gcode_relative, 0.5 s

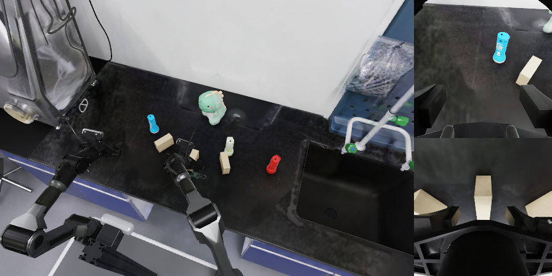R 413 31 97, 53 0 -85, 0 100 0, 78. L 316 338 232, 79 8 -61, 11 -99 1, 85. Camera -68 -240 1154, 50 19 -84, 35 -94 0

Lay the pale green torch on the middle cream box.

T1 G91 G1 X89.7 Y-85.9 Z12.2 A-1.0 B-17.9 C-22.7 S85.7
T2 G91 G1 X0.0 Y0.0 Z0.0 A0.0 B0.0 C0.0 S85.8
